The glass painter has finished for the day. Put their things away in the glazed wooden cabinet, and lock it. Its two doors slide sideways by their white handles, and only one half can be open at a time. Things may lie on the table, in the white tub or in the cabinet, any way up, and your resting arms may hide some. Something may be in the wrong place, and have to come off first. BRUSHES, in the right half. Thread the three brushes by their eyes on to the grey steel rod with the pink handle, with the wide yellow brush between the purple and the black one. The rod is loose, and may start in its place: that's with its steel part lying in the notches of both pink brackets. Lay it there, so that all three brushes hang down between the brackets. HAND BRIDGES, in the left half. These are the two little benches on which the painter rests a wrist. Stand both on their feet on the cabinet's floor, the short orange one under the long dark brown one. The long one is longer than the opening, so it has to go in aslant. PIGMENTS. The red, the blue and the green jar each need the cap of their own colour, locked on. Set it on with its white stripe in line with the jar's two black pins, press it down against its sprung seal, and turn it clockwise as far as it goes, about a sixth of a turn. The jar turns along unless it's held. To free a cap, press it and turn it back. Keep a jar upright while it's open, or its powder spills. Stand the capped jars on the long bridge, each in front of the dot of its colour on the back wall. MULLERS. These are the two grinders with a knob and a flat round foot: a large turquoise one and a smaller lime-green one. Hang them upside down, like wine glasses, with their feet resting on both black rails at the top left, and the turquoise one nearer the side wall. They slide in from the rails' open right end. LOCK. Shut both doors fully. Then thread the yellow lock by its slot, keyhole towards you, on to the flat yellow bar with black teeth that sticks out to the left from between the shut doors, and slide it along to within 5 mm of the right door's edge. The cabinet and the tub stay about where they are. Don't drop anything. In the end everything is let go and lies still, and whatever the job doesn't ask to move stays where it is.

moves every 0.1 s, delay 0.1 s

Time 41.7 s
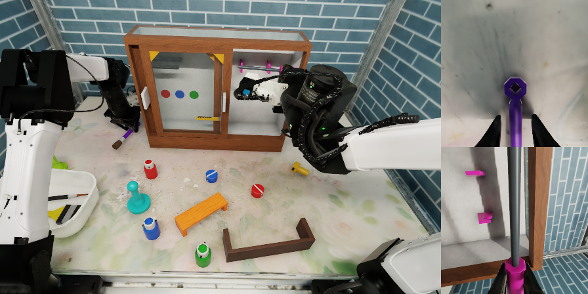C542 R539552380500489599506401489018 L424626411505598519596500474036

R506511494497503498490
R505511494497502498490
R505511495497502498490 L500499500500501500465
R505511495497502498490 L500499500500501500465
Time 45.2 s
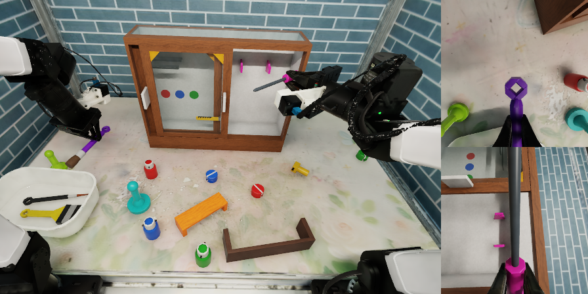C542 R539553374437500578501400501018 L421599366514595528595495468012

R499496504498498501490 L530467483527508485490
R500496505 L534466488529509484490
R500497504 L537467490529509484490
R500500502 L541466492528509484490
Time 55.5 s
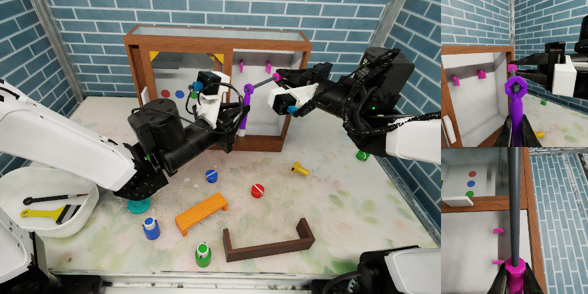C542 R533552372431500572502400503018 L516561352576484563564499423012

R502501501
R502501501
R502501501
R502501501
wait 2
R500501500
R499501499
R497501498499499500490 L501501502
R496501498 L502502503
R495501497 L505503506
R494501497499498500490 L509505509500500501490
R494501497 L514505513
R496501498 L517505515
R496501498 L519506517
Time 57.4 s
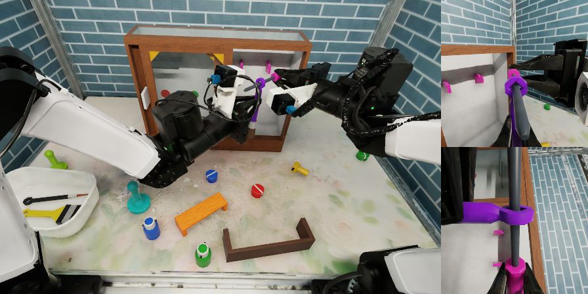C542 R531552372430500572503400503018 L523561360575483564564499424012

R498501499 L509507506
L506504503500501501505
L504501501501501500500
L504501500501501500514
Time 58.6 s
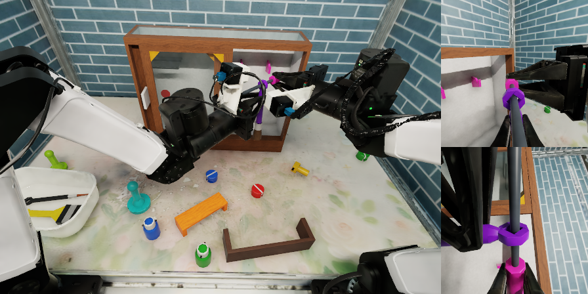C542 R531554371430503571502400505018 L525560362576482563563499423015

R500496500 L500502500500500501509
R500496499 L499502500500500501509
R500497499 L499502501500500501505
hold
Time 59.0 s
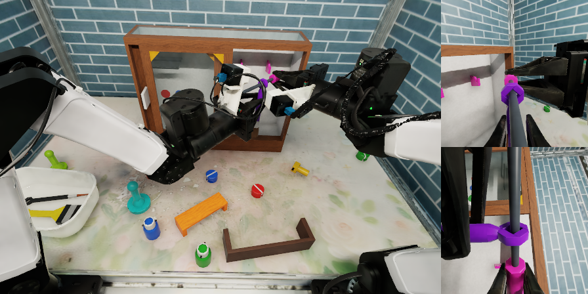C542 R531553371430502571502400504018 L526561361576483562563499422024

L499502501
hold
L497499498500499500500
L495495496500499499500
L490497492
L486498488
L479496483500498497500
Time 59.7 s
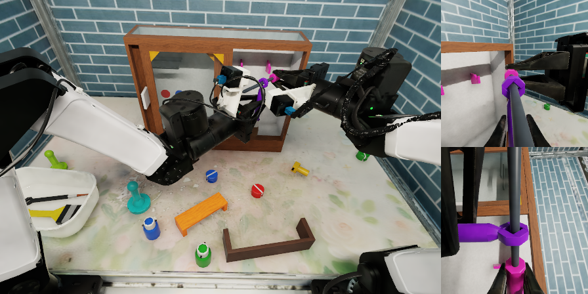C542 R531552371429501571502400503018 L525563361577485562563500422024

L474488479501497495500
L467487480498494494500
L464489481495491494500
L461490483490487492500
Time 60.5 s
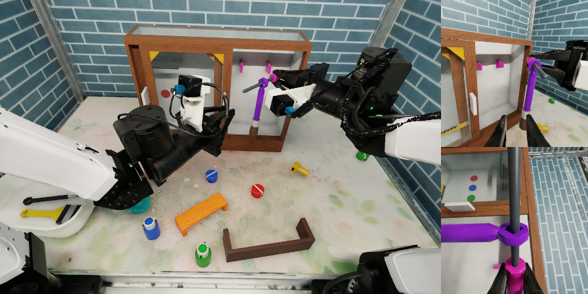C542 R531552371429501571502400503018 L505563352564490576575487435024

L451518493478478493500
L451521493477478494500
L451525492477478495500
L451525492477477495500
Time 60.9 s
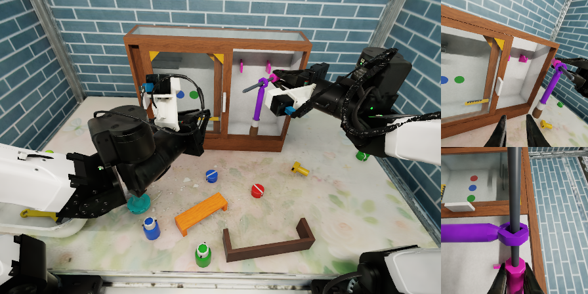C542 R531552371429501571502400503018 L492563350548500588583469454024

L451525491477477495500
L450528491476477496500
L450526490477477496500
L449523490478477496505
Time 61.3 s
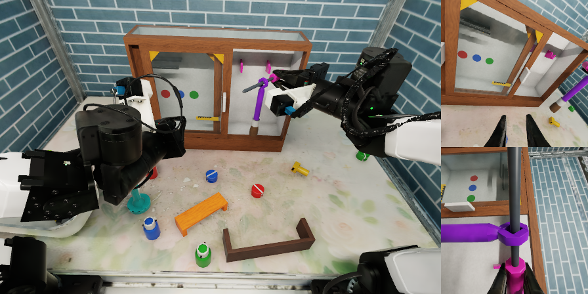C542 R531552371429501571502400503018 L479568348531516594587456478024

L448523489478477496505
L447525487478478496500
L448526486477478496500
L445526485477478497500
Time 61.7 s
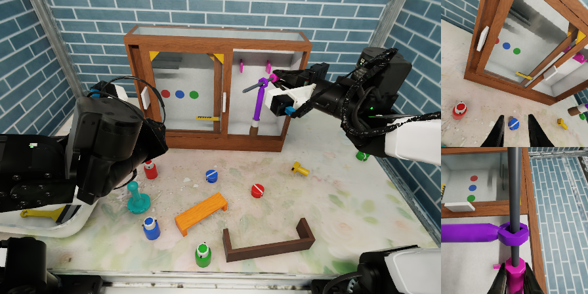C542 R531552371429501571502400503018 L467572345516534593586448504028

L445525484477477497500
L445525482478478497500
L447525480478479497500
L447525479478479496500
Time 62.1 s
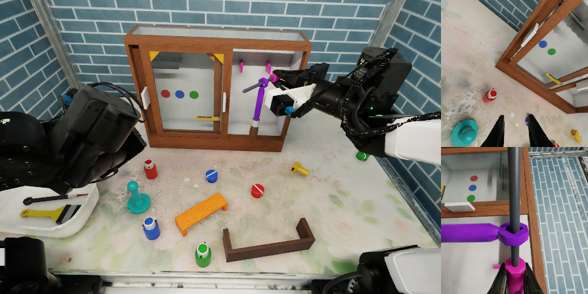C542 R531552371429501571502400503018 L453578343499552585579448532028

L449524479478480496500
L451523478478480496500
L453523477478481496500
L455525477477482497500
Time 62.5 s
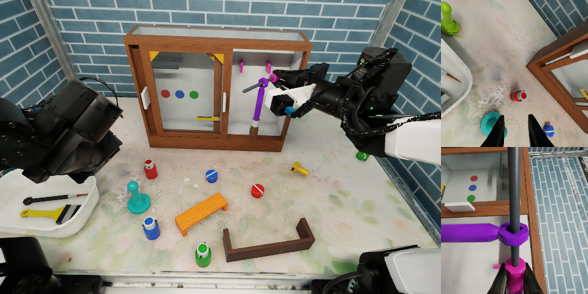C542 R531552371429501571502400503018 L438584340485568572566452559028

L456526477476483497500
L471519480481490498500
L473518480481491498500
L471518479481491497500
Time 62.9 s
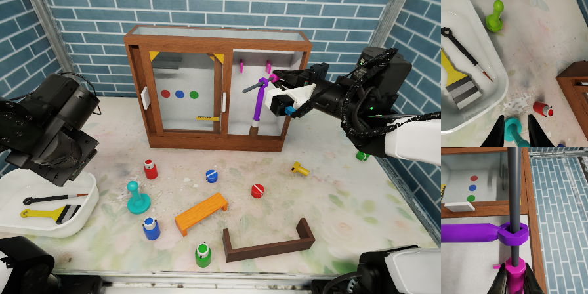C542 R531552371429501571502400503018 L426591337477581554550462578028

L462520479479486496505
L461522477477486496505
L464523477477487495500
L465522477477487494500
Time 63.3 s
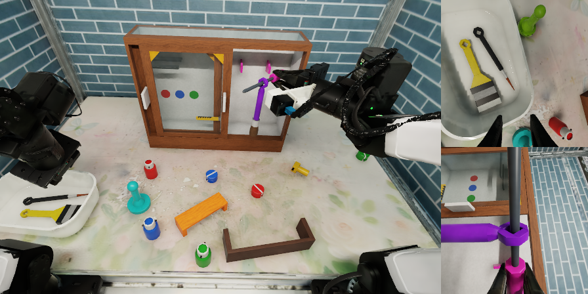C542 R531552371429501571502400503018 L413597334473590534532475591033

L467521479479488494500
L471518483482490495500
L478514486486493496500
L483511487488495497500
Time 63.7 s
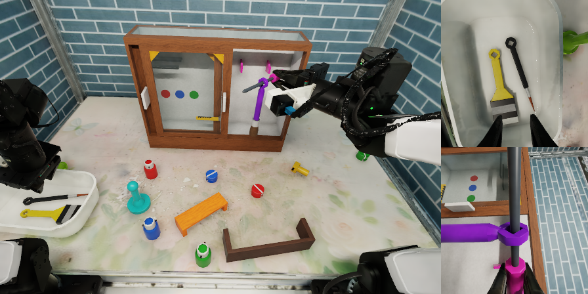C542 R531552371429501571502400504018 L401604331475596513514491599033

L486508488489495497500
L489507487490496498500
L491506487490496498500
L494504487492497499500
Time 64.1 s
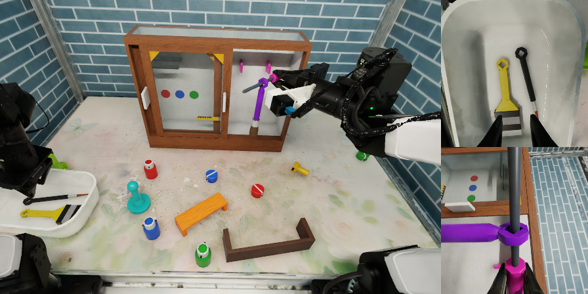C542 R531552371429501571502400504018 L396607331477597505508497600033

L495503487492497499500
L495503486492497499500
L495503486491497499500
L496502486492498499500
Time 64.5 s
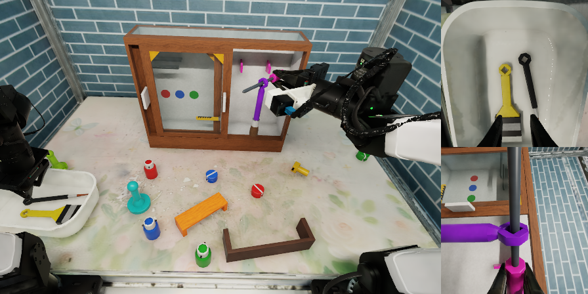C542 R531552371429501571502400504018 L393609330478598502504499600033

L500501486492499499500
L503499485493499499500
L504499486493499499500
L504499486493499499500
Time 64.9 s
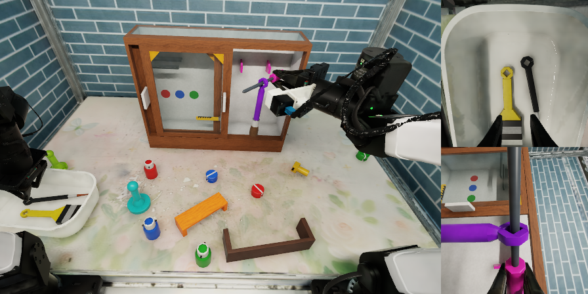C542 R531552371429501571502400504018 L392609330478598500503500600033

L504499486493499499500
L504499486493499499500
L504499485493499499500
L503499486493499500500
L502500488494499500500
L500500491496499501500
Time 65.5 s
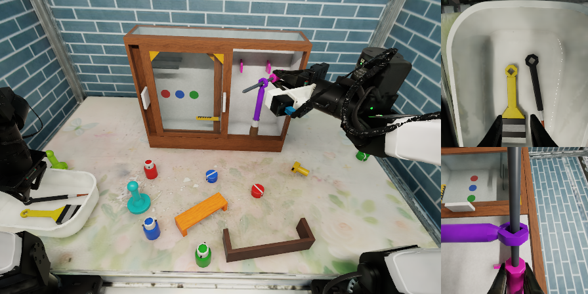C542 R531552371429501571502400504018 L393609328479598497503504600033

L499500495
L499500498
hold
hold
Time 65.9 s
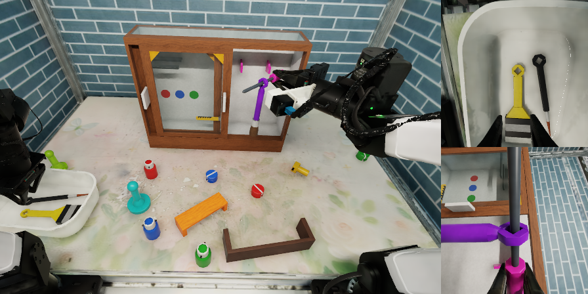C542 R531552371429501571502400504018 L393609326479598494502507600033

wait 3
L501503501
L500506501
L500513501
L500520500
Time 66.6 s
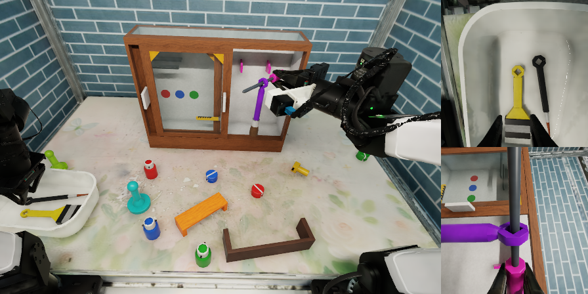C542 R531552371429501571502400504018 L392609327478597494502506600033

L500527498
L499528499500501499500
L498522501
L498519503
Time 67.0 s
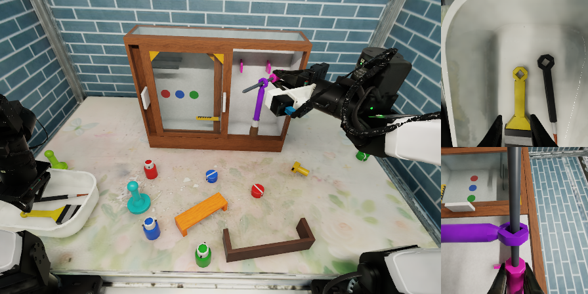C542 R531552371429501571502400504018 L393616326479597492502508600033

L498517503
L499517501
L499516500
L499511500
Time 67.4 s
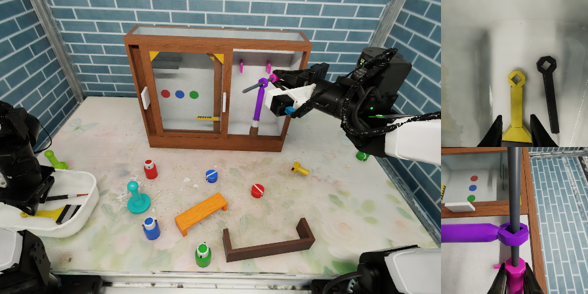C542 R531552371429501571502400504018 L392620327479597493502508600033

L499511499
L499511498
L500513497
L500512497
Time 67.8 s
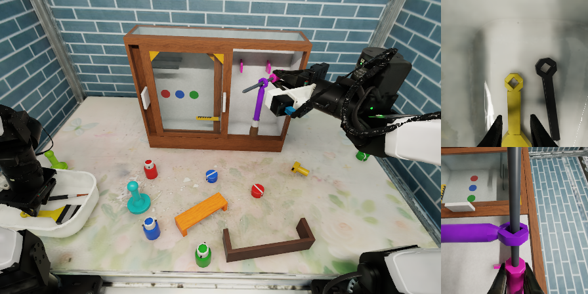C542 R531552371429501571502400504018 L392623327478597494502507600033

L500510497
L500508498
L500506497
L500506497
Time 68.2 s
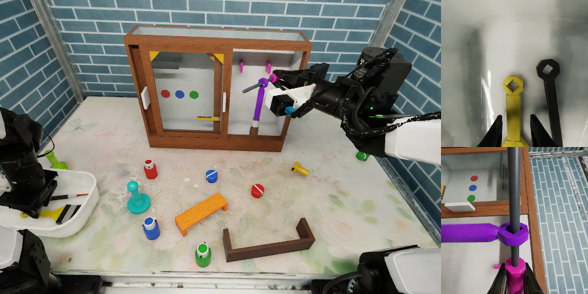C542 R531552371429501571502400504018 L392624327478597494502506600033

L501505496
L501505496
L501504496
L501502499
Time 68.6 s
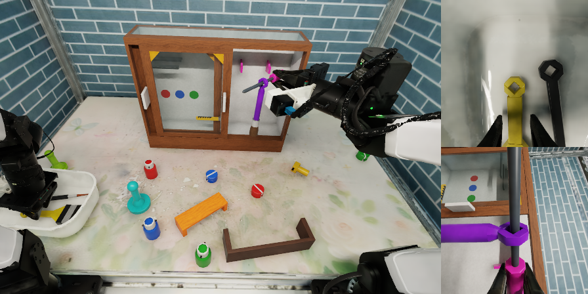C542 R531552371429501571502400504018 L392625327478597494503507600033

hold
L502501500501501500468
L502501500501501500468
L501500500500501500486
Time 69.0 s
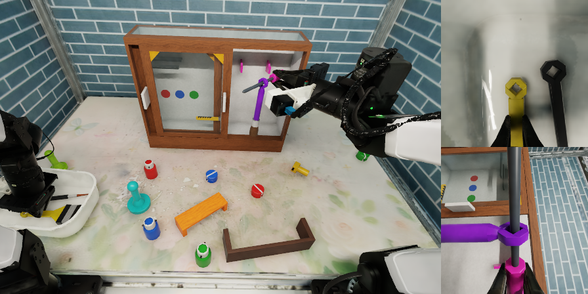C542 R531552371429501571502400504018 L392626326478597494503507600015

L501500500500500500486
L501500500500500500486
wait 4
L500496499
L500491499
L500480499
L500469500
L499456503
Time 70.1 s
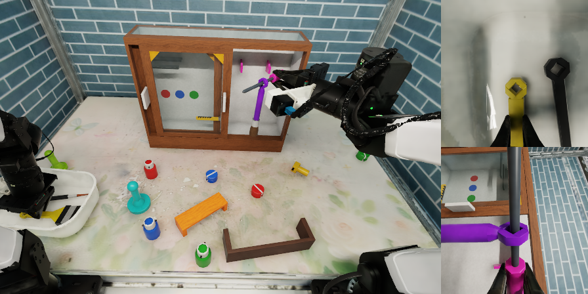C542 R531552371429501571502400504018 L392624325479598493503508600015

L498448504
L503447501501501500490
L507450498501503500490
L516456497504507501490
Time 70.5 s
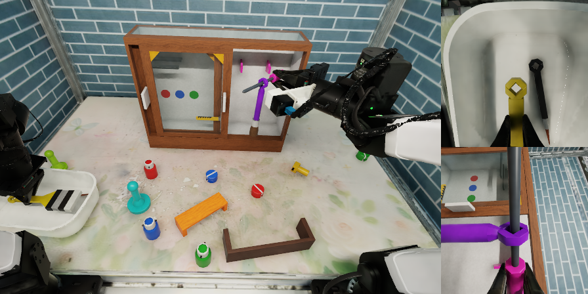C542 R531552371429501571502400504018 L391610328478597497504504600015

L523461499507510503490
L531467502511514504490
L534470505515515505490
L535474506517515506490
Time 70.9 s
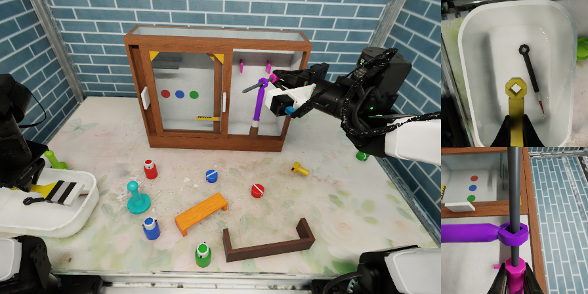C542 R531552371429501571502400504018 L399600328476597509517495598015

L535478505517515507490
L533479505517514508490
L531478508518513508490
L529476509519512508490
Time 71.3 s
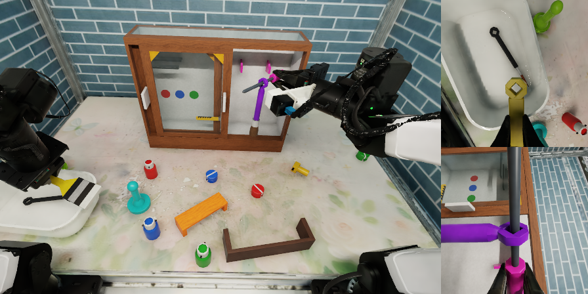C542 R531552371429501571502400504018 L413594329476592531539480590015

L529475510520511508490
L529474511521510508490
L528473512522510508490
L528472513524509507490
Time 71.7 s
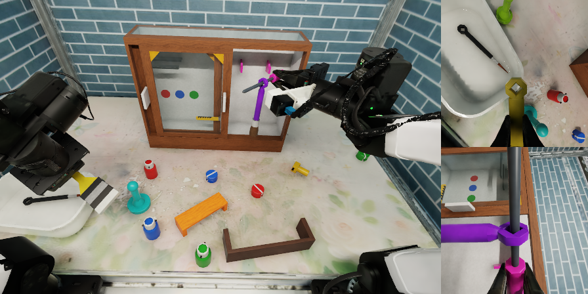C542 R531552371429501571502400504018 L426589330480584550559470575015

L528470515525510506490
L530469516526510505490
L530467517526510505490
L532466517527511504490
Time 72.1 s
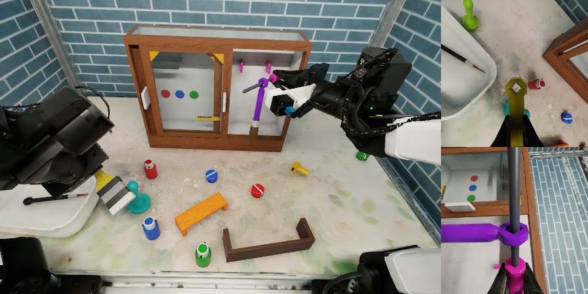C542 R531552371429501571502400504018 L438584331486573567574462556015

L533466517526512504490
L535466516526513504490
L537465516526514505490
L539465516526514505490
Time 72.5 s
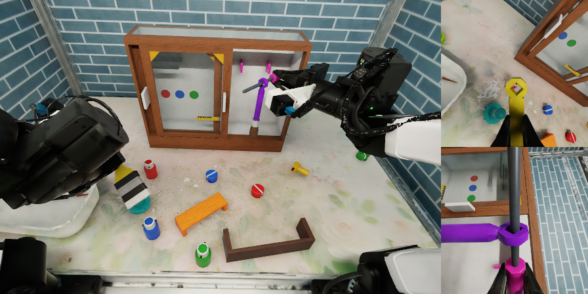C542 R531552371429501571502400504018 L449578333497557582583456534015

L540464515526515505490
L541463514526515504490
L541460513526516503490
L541459512526516502490
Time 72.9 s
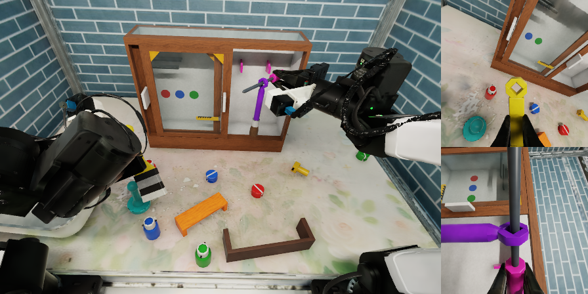C542 R531552371429501571502400504018 L460575335510542590591459509015

L542458511526516501490
L543457510525517501490
L545456509525518500490
L547456508525519499490
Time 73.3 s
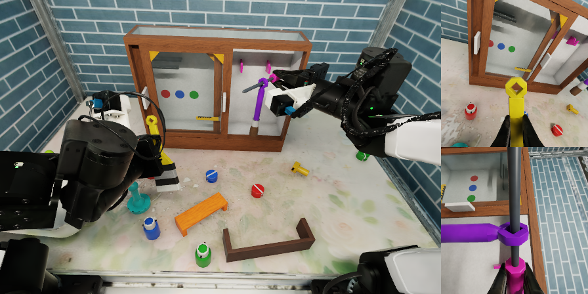C542 R531552371429501571502400504018 L471571338523526594593468485015

L548455507525520498490
L548455506525521498490
L546453506525522497490
L546455504526522496490
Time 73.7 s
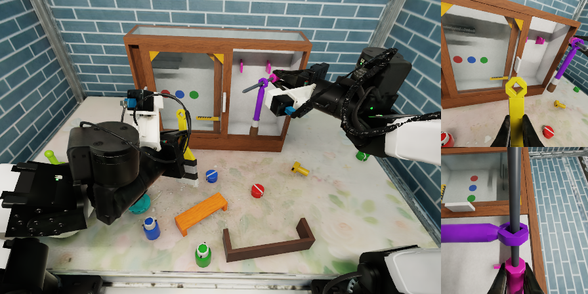C542 R531552371429501571502400504018 L485569340541513590590479462015

L546457502526523496490
L544461500526522496490
L539462499525521495490
L528460497521516492490
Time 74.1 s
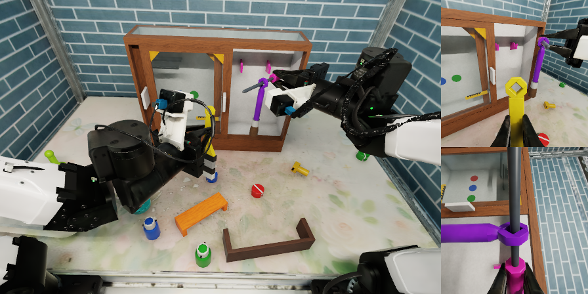C542 R531552371429501571502400504018 L497568342558504582582493443015

L521460496518513491490
L518460496517511490490
L514464498514508490490
L511466500512506491490
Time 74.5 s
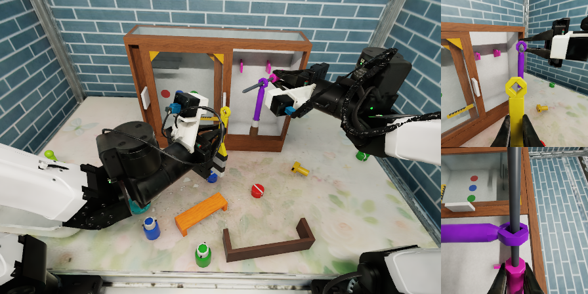C542 R531552371429501571502400504018 L503568342568497574574500432015

L510463502510504489490
L510462505509502489490
L509463506508502489490
L508462506508501489490
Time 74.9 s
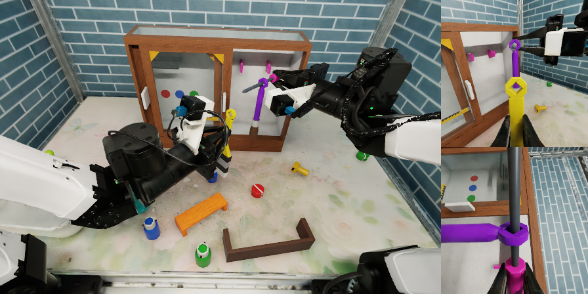C542 R531552371429501571502400504018 L506569342570497571571502430015

L508462507508501489490
L510463507508501489490
L509464507508501489490
L508463506508501489490
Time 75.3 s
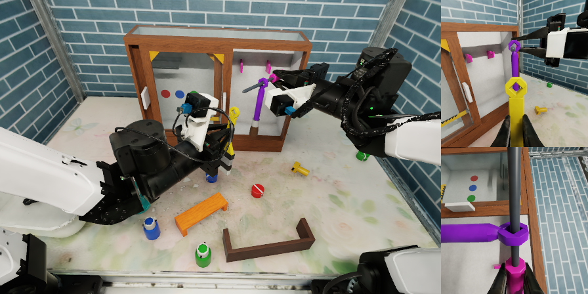C542 R531552371429501571502400504018 L508569344570497571571502430015

L507462506508501489490
L506462505508501489490
L505463504508501489490
L504464502508501489490
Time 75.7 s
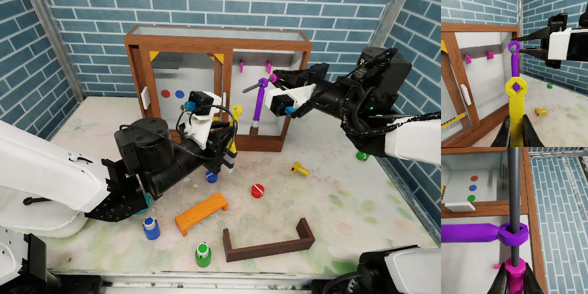C542 R531552371429501571502400504018 L509569345570496571571502430015

L504464502508501489490
L504463502508501489490
L504463502508501489490
L502467501507500490490
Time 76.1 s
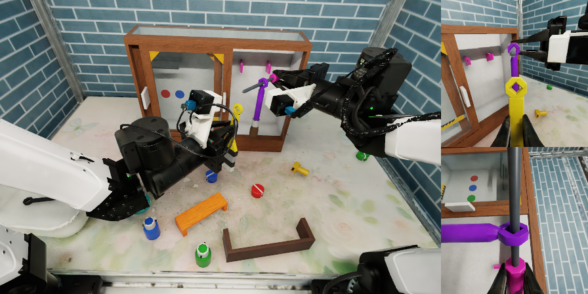C542 R531552371429501571502400504018 L509567346570494571571501430015

L500477500505500493490
L500487499503500496490
L500493499502500498490
L500496500
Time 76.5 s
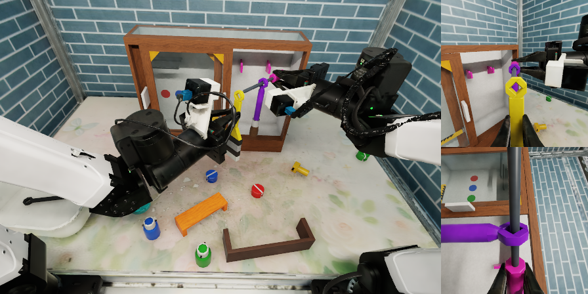C542 R531552371429501571502400504018 L510560346570486570571500429015

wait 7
L500502500
hold
hold
L499503501
L498504502
L497505502499499501490
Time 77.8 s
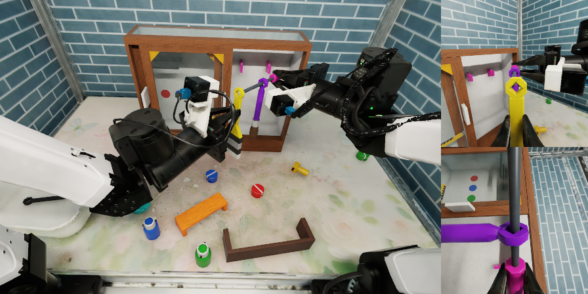C542 R531552371429501571502400504018 L510559346570484570571500429015

L497506502
L497506501
L498506501
L498506501
L498506500
R500501500 L498506500
R499500500 L498506500
R498500500 L498506500
R497501499 L498506500
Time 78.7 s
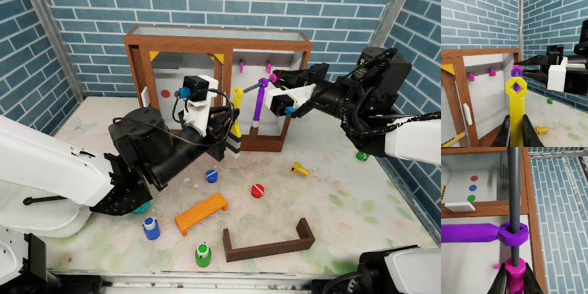C542 R531552371429501571502400504018 L509559347569484570571500430015

R495500498500499500490 L499504499
R493500497500498500490
R492501496500497500490
R491501496
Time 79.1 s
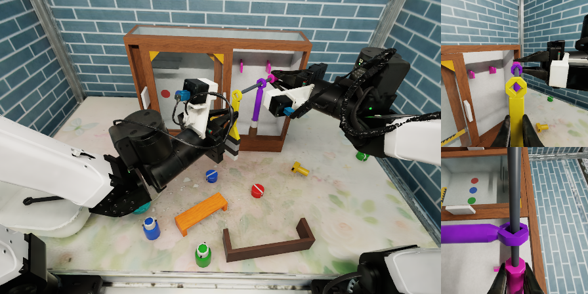C542 R529552371428501570502400504018 L509561347569486571571500430015

R494501497
R493500497500498500490
R493500497
R492501496500498500490
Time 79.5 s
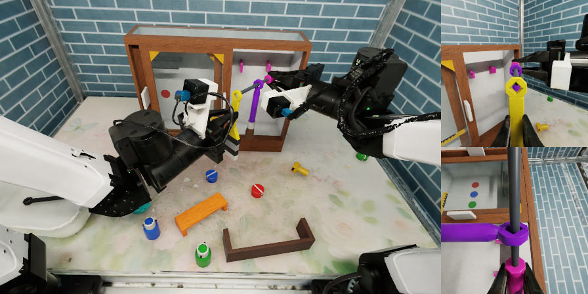C542 R527552370427501568502400504018 L509561347569486571571500430015

R493501496500498500490
R495501497
R496500498
R497501499
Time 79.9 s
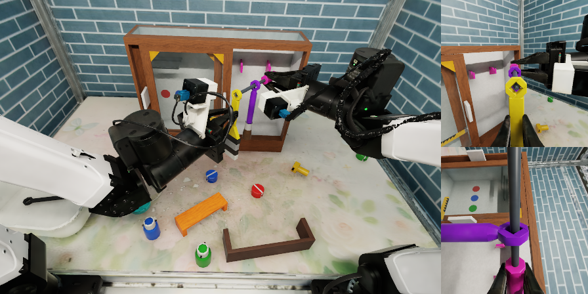C542 R525552369426501567502400504018 L509561347569485571571500430015

R498501499
hold
hold
hold
hold
